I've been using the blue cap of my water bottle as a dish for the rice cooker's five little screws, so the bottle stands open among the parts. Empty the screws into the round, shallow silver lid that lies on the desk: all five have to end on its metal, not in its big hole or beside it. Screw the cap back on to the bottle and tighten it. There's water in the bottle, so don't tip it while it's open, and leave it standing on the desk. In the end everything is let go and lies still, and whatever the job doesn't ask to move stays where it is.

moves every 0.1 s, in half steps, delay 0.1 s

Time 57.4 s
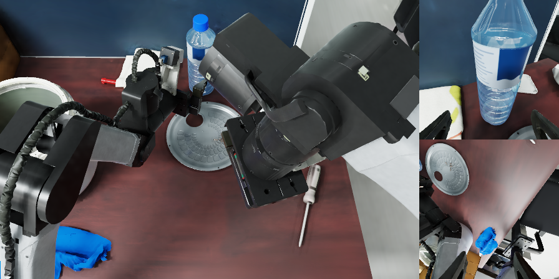C558 R508608305480596519530524408052 L485653391543522588590499456093

hold
hold
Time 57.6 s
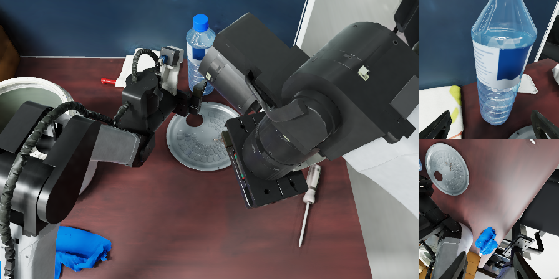C558 R508608305480596519530524408052 L485653391543522588590499456093

done
